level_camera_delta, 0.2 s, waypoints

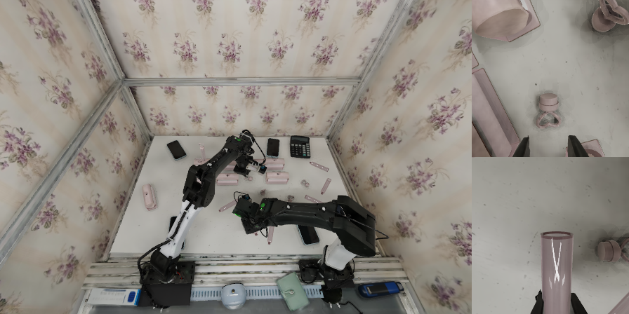R 77 823 303, -9 97 23, 93 0 36, 20. L 69 814 562, 29 96 4, -41 16 -90, 32. Camera 875, 1 77 63, 100 -1 0

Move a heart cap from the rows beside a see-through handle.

R500514501499500500494 L505507499502499505501
